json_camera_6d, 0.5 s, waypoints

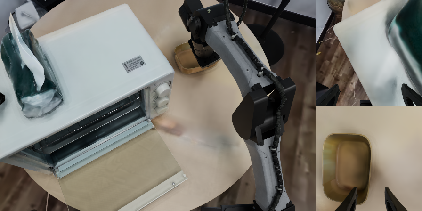R 161 -158 755, 26 14 96, 40 88 -24, 42. L -376 -13 460, -5 -6 100, 100 -5 5, 93. Camera 730, 2 -40 -92
{"right": {"position": [0.161, -0.158, 0.755], "rotation": [0.878, -0.448, -0.170, 0.404, 0.883, -0.237], "gripper": 0.042}, "left": {"position": [-0.376, -0.013, 0.460], "rotation": [-0.044, -0.997, -0.061, 0.998, -0.047, 0.046], "gripper": 0.093}}

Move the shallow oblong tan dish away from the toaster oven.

{"right": {"position": [0.159, -0.152, 0.775], "rotation": [0.884, -0.401, -0.241, 0.339, 0.904, -0.262], "gripper": 0.042}, "left": {"position": [-0.376, -0.013, 0.460], "rotation": [-0.044, -0.997, -0.061, 0.998, -0.047, 0.046], "gripper": 0.093}}
